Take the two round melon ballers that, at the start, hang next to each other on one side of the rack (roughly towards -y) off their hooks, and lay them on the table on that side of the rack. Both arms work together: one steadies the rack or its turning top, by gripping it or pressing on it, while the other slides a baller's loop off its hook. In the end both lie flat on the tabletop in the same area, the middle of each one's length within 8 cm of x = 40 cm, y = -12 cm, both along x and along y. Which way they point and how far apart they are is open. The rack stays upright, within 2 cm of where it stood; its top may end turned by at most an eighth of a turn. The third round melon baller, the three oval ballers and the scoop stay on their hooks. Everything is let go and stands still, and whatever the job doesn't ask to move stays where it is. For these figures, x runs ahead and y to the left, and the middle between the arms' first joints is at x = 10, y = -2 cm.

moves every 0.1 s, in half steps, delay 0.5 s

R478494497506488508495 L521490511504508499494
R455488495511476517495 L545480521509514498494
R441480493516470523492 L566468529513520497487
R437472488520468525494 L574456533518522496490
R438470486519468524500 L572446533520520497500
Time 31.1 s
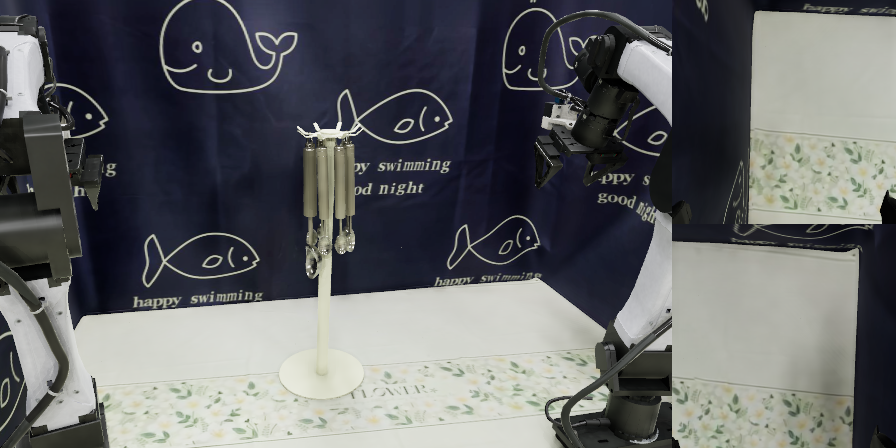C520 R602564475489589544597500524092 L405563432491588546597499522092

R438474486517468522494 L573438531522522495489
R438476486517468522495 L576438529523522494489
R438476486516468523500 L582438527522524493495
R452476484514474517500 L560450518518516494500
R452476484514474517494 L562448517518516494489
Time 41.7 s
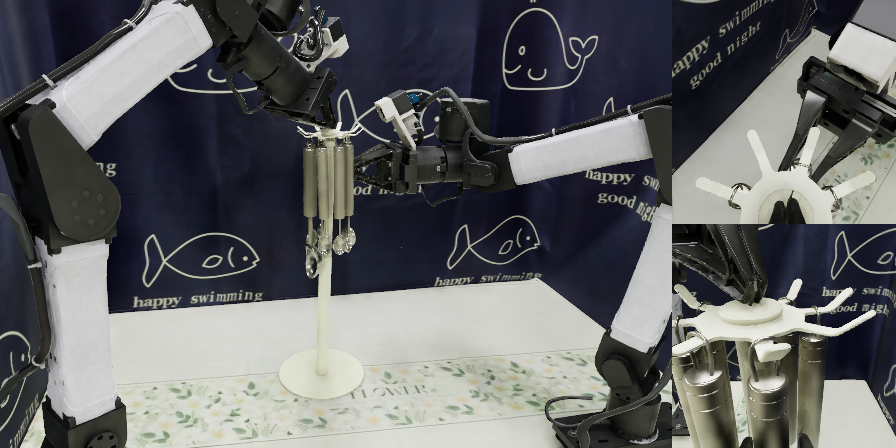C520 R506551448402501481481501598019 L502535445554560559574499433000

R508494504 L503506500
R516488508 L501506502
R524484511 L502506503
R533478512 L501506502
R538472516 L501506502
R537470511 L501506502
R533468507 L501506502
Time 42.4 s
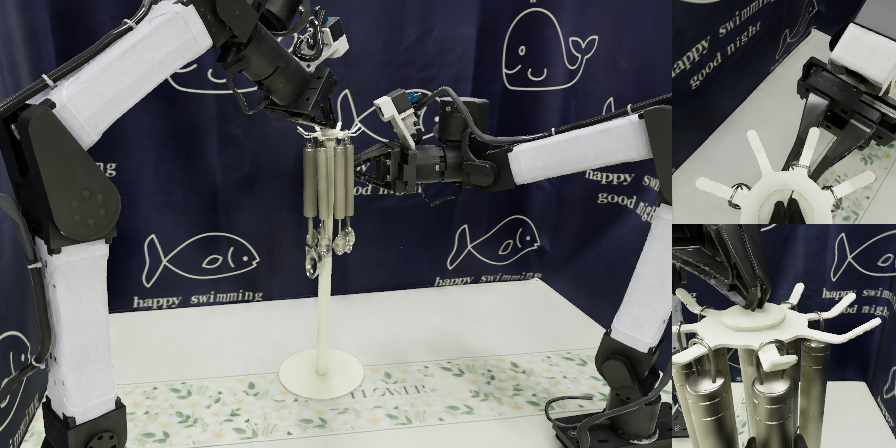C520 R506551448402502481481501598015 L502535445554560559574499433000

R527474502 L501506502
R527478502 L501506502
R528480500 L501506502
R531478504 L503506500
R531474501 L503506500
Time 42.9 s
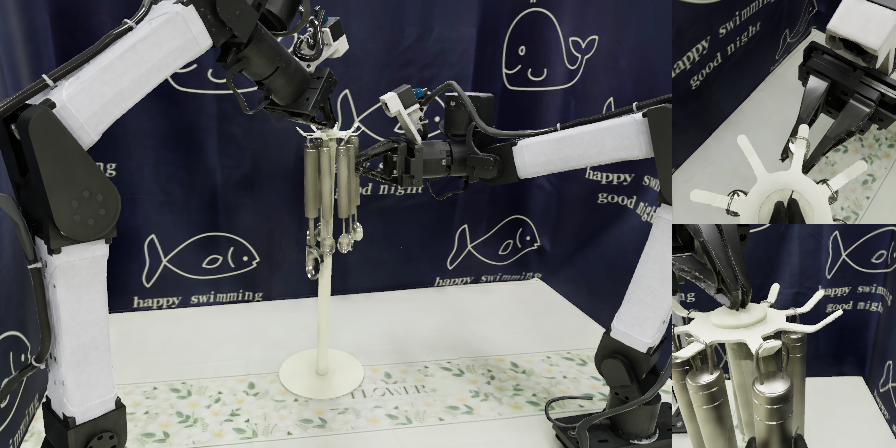C520 R510549451402502482482502598015 L502535445554560559574499433000

R526476497 L501506502
R522478493504498505490 L501506502
R518480491 L501506502
R518482494 L501506502
R516484495 L501506502
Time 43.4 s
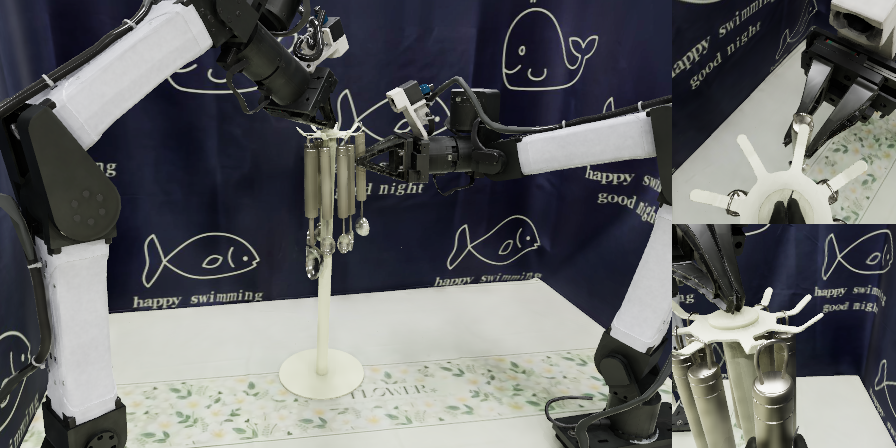C520 R512548452402503483483503598015 L502535445554560559574499433000

R516486495 L501506502
R513488494 L501506502
R509494495 L501506502
R503502498 L501506502
R500506500 L501506502
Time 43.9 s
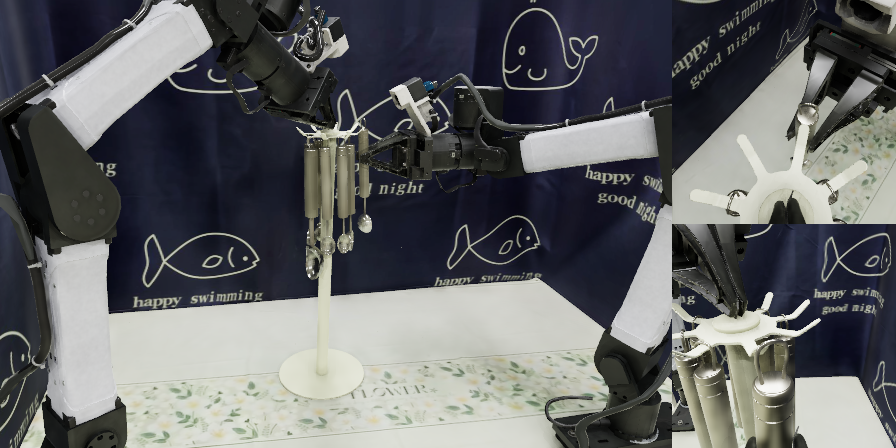C520 R513547453402502482483502598015 L502535445554560559574499433000

R500506500 L500506503
R498506501 L500506503
R498506501 L501506502
R500506500 L503506500
R498506501 L501506502
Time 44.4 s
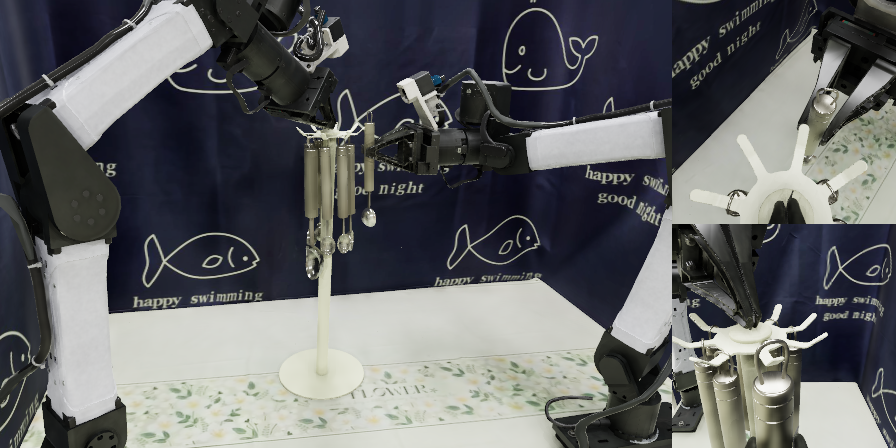C520 R515545452402501482482500598015 L502535445554560559574499433000

R500506503 L501506502
R500506503 L501506502
R500506500 L501506502
R519514518497504490490 L501506502
R539520536495508481490 L501506502
R548524548499512473490 L501506502
R544510547510510474490 L501506502
R526492530520504487490 L501506502
R516510536522504485490 L501506502
R513540543512508473490 L501506502
R509536544510508477490 L500506503
R504540548514510476490 L500506503
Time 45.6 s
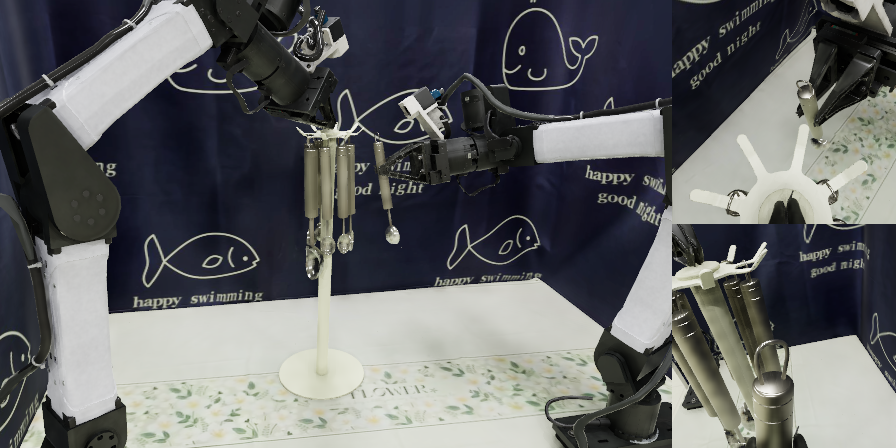C520 R523554458403519488492520598015 L502535445554560559574499433000

R506548546512512470490 L501506502
R504540540510510474490 L503506500
R505548545508512471490 L501506502
R505556545505514468490 L501506502
R503544539505510473490 L501506502
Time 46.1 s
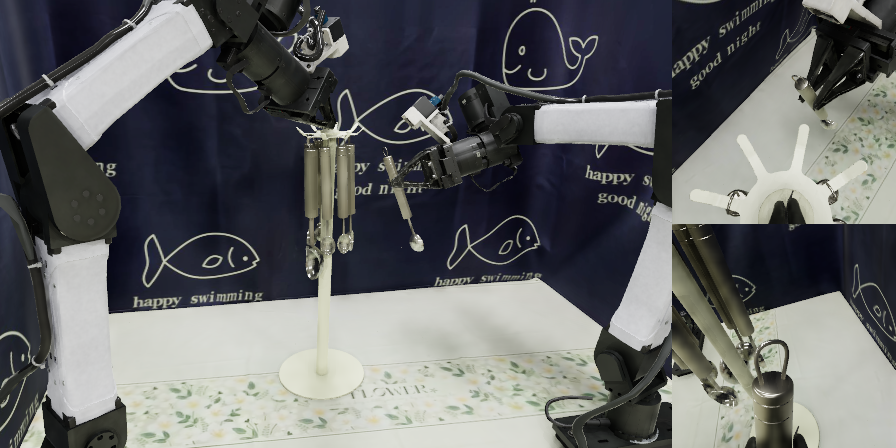C520 R527562463406535492499520598015 L502535445554560559574499433000

R501554537504510469490 L501506502
R499560537503512465490 L501506502
R496546531503508472490 L501506502
R494556528501510469490 L501506502
R494562528500510464490 L501506502
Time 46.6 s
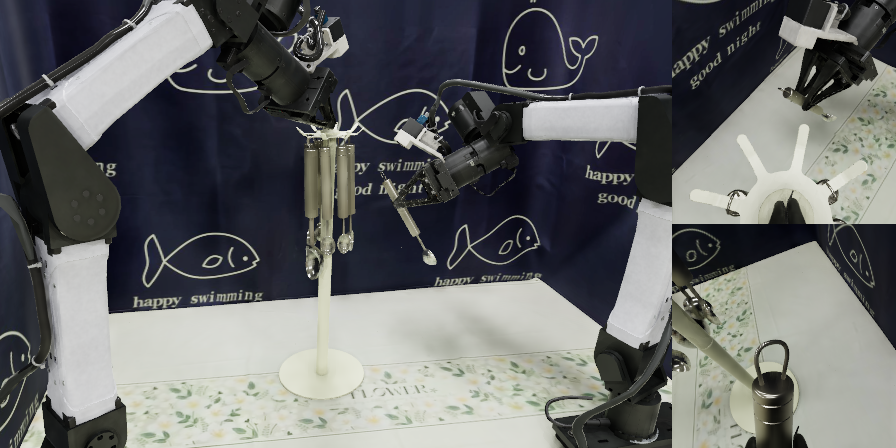C520 R529574469416554499512522597015 L502535445554560559574499433000

R492550522500508472490 L501506502
R493558523498510468490 L501506502
R494564525497514464490 L501506502
R491552520498510471490 L501506502
R492560522497512467490 L501506502
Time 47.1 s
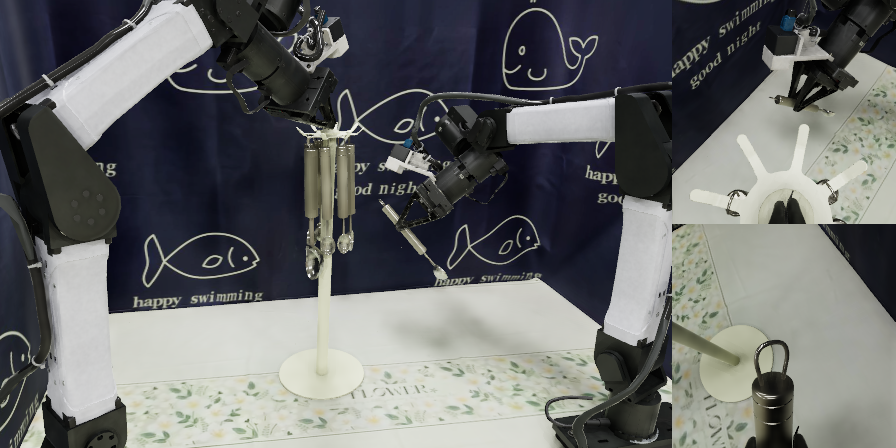C520 R531586474429570503525521595015 L502535445554560559574499433000

R492564522496514462490 L503506500
R489552519498512471490 L503506500
R492562519495514468490 L501506502
R493566521494516464490 L501506502
R491554517496512470490 L501506502
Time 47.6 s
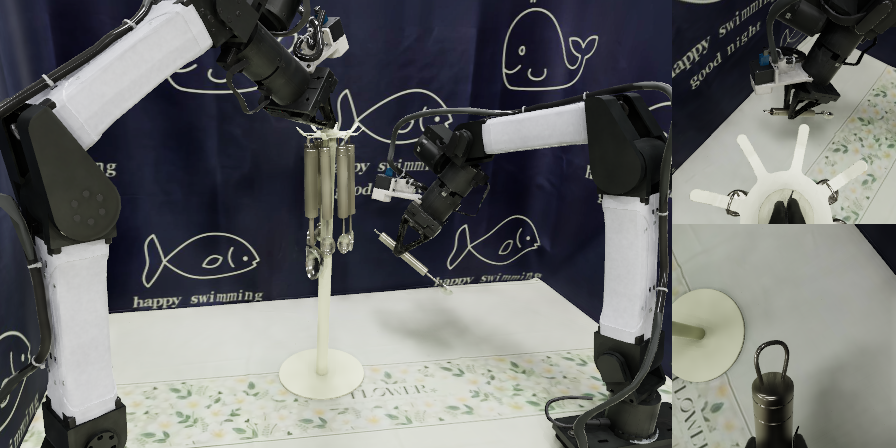C520 R532598476444583505535518592015 L502535445554560559574499433000

R492564516497512467490 L501506502
R492566516497514464490 L501506502
R490554516499512470490 L501506502
R491564512497512467490 L501506502
R493562513497514467490 L500506503
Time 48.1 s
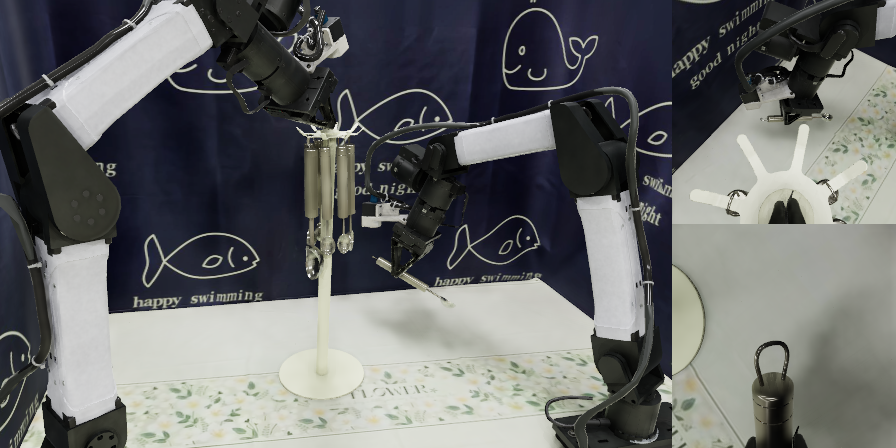C520 R532611479464593503547515587015 L502535445554560559574499433000

R490556513499512470490 L501506502
R493554508499508476490 L501506502
R492544509501506482490 L501506502
R491540507502504486490 L501506502
R491538505502502486490 L501506502
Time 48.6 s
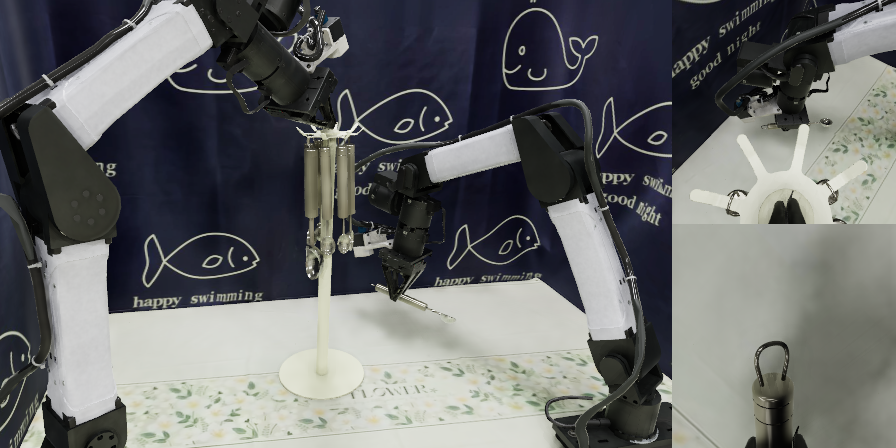C520 R532623480485599500556509582015 L502535445554560559574499433000

R488528501500500490490 L501506502
R488524501502498493490 L501506502
R487520503 L501506502
R489524499 L501506502
R490530497 L501506502
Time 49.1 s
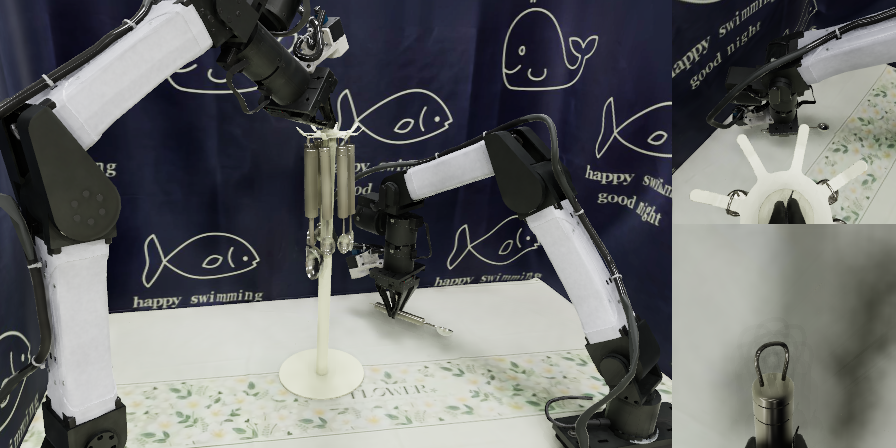C520 R533633482498600498562503578015 L502535445554560559574499433000

R493536495498496494490 L501506502
R497538490497496492490 L501506502
R497534490497496492490 L500506503
R497528490498496494490 L500506503
R499526488498496494524 L501506502
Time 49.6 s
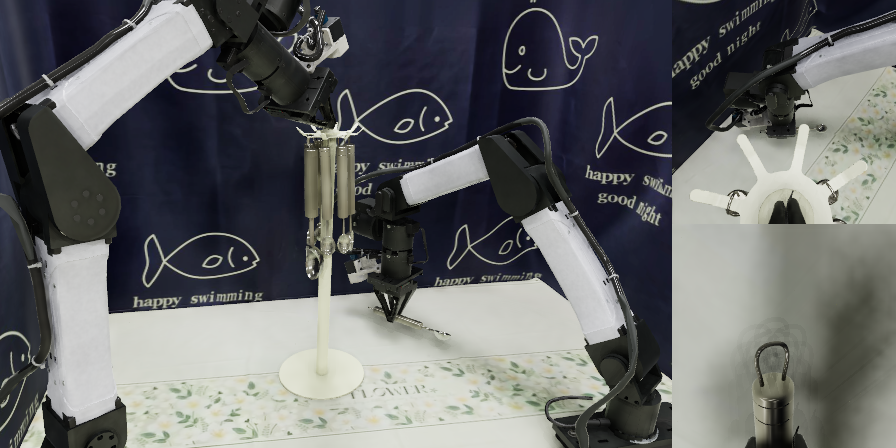C520 R532635483499600500563501577015 L502535445554560559574499433000

R500524487497496492524 L501506502
R500524487497496492518 L501506502
R500522487497496492500 L501506502
R499520488498496494500 L501506502
R499512493 L501506502
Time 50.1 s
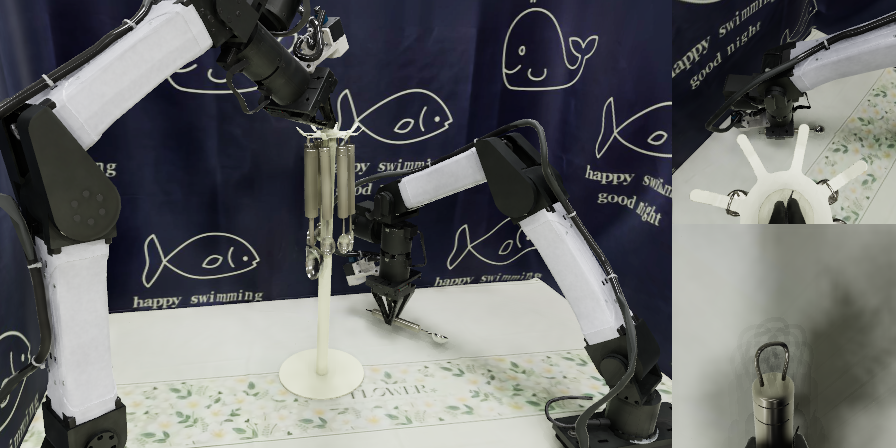C520 R531637484498600500563501577020 L502535445554560559574499433000

R502506496 L501506502
L503506500
L503506500
L501506502
L501506502
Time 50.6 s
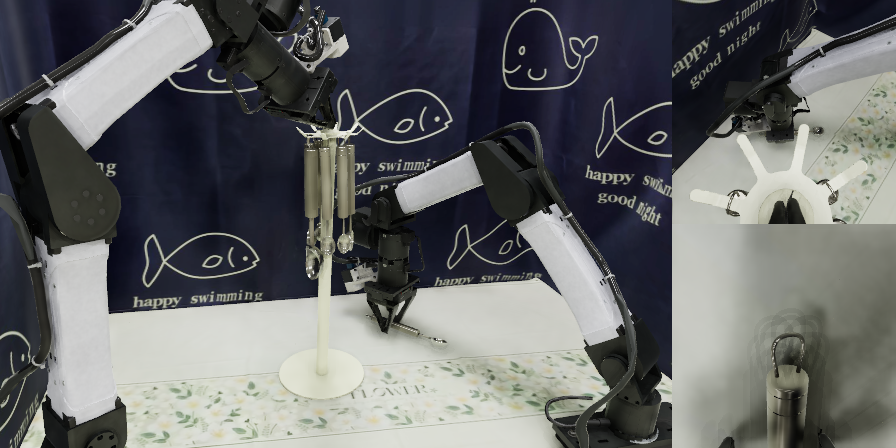C520 R531640482501600499562500578038 L502535445554560559574499433000

L501506502
L501506502
L501506502
L501506502
L501506502
L500506503
L501506502
L501506502
R502484499 L501506502
R502466499 L501506502
R498436501 L501506502
R492408509 L501506502
R476382524514494527500 L501506502
R471368525520488545500 L501506502
R478356515522482557487 L501506502
R488354504519480559487 L501506502
R495364494516478559494 L501506502
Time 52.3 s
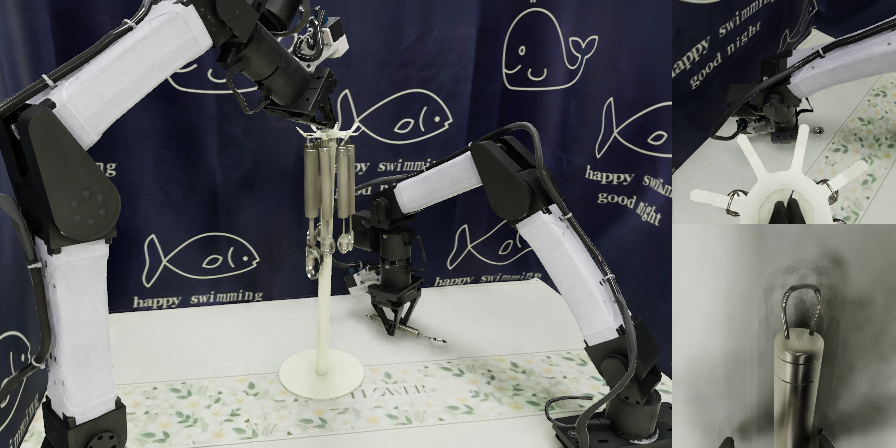C520 R534637479507600494562501579038 L502535445554560559574499433000

R496372485513476558500 L501506502
R495372478513474558500 L501506502
R494370477514474560500 L501506502
R495370471516474562500 L501506502
R496370465516474562500 L501506502
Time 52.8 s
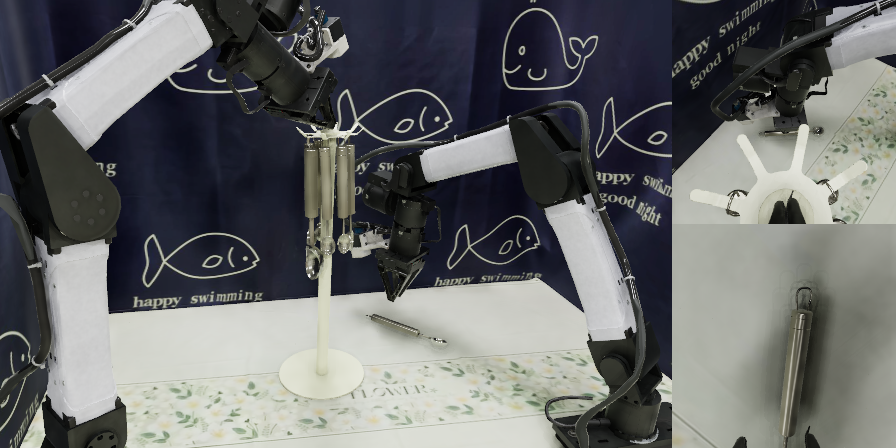C520 R532620480484599504555505583025 L502535445554560559574499433000

R499370460516472562500 L501506502
R498370456516472562500 L500506503
R498372453516472562500 L500506503
R498372448516472562500 L501506502
R498372443516472562500 L503506500
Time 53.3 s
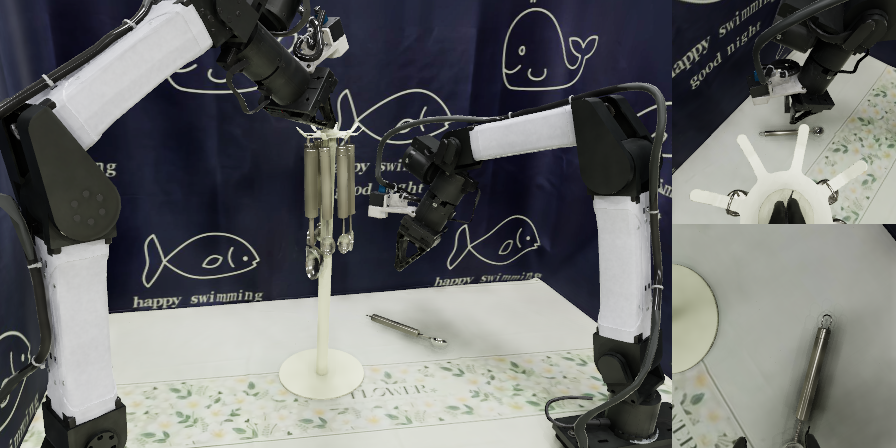C520 R534601475450586507540515591025 L502535445554560559574499433000

R499372437517472560500 L501506502
R498374433517472560500 L501506502
R497378431514472560500 L501506502
R493384427513472558500 L501506502
R490388423509472557500 L501506502
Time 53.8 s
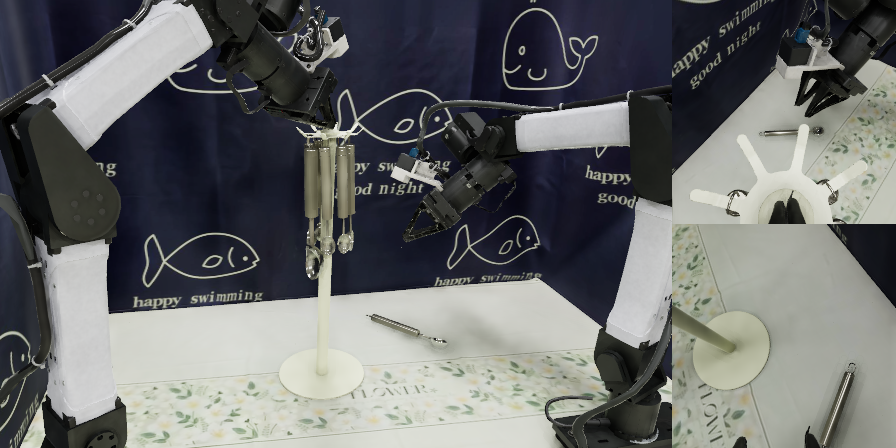C520 R534584468423564505522518596025 L502535445554560559574499433000

R481398418505472555500 L501506502
R471406415501472550500 L501506502
R460430420493472539500 L501506502
R459450435488478527500 L501506502
R464462452486484518500 L501506502
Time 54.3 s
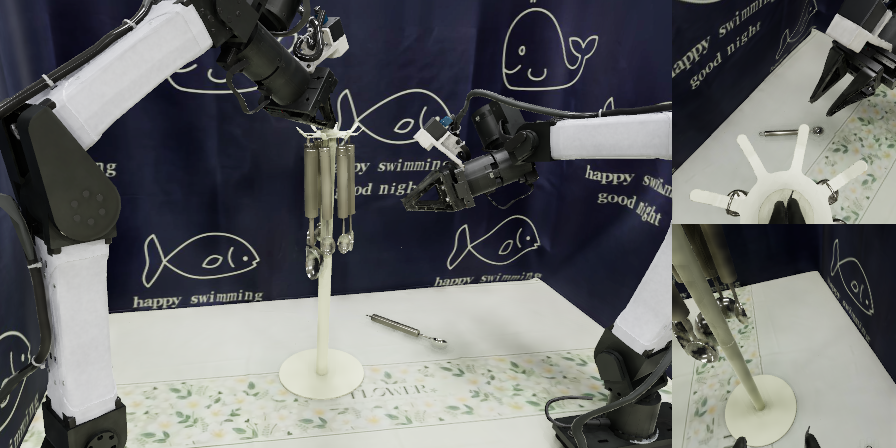C520 R532566459405532501503506600025 L502535445554560559574499433000

R476474470487490510500 L503506500
R479482483491496505500 L503506500
R479480489 L501506502
R478478492 L501506502
R481474495 L501506502
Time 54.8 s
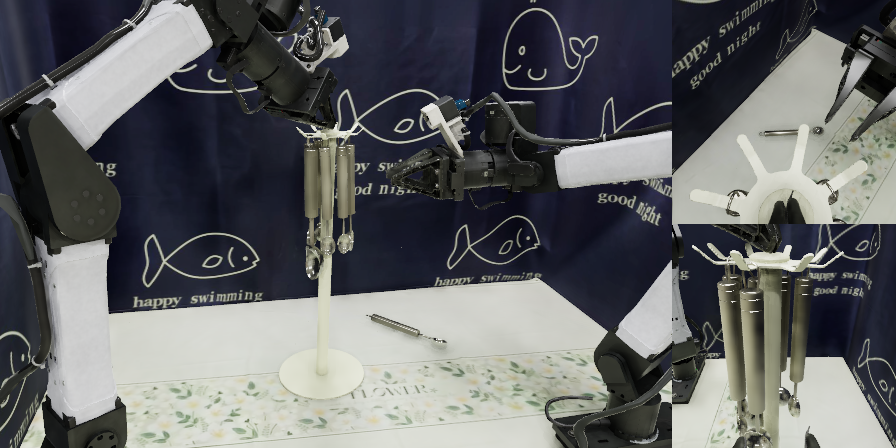C520 R523554447401504486486497599025 L502535445554560559574499433000

R485468497504504505500 L501506502
R485464497505502506500 L501506502
R485458497506502508500 L501506502
R483456498506502508500 L501506502
R489452499507502509500 L501506502
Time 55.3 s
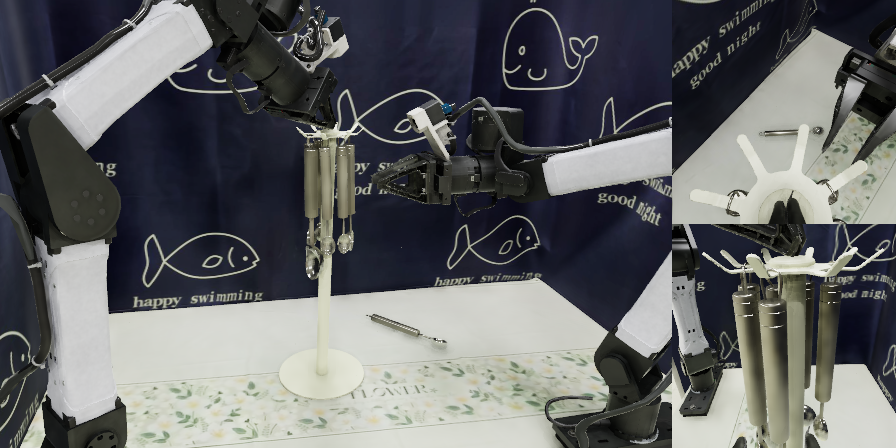C520 R518555445401504483483503599025 L502535445554560559574499433000

R496446501507502509500 L500506503
R500444500509502511500 L500506503
R500444500509500511500 L501506502
R500446500507500509500 L501506502
R500446497507500509500 L501506502
